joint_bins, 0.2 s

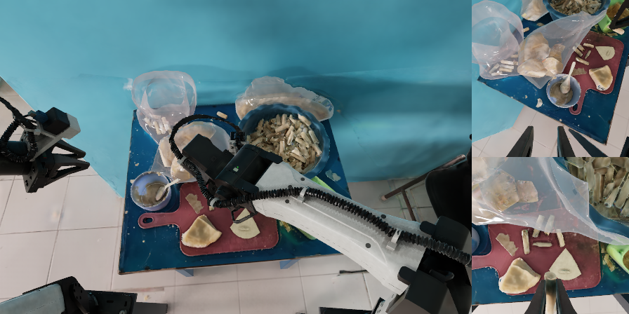R joints 57 106 89 -61 14 54, 251 -2 141, 32 4 -95, 3 -100 -3, 11. L joints 23 76 72 -78 44 78, 260 296 237, 37 -59 -72, -85 -53 0, 24. Camera 29 -20 735, 46 3 -89, 6 -100 0

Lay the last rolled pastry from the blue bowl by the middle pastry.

132 135 126 132 126 133 24 128 128 128 128 128 128 65
